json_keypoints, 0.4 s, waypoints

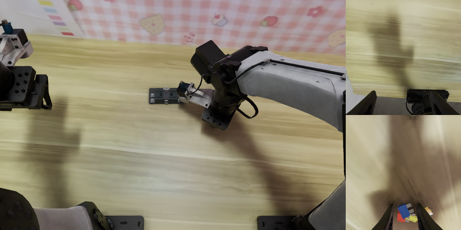R 275 -53 15, 0 -1 -100, 87 -48 0, 34. L 237 347 190, 0 1 -100, 0 -100 -1, 76. Camera 43 61 622, 37 0 -93, 0 -100 0
{"right": {"points": [275.2, -51.8, 134.8, 251.0, -39.8, 14.8, 298.3, -66.0, 14.8]}, "left": {"points": [237.1, 345.7, 310.3, 237.2, 298.7, 190.0, 236.8, 394.3, 190.6]}}

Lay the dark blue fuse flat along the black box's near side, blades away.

{"right": {"points": [275.5, -52.2, 130.4, 255.6, -42.8, 10.3, 294.2, -64.2, 10.4]}, "left": {"points": [237.0, 345.8, 310.1, 236.9, 299.0, 189.7, 236.6, 394.6, 190.5]}}
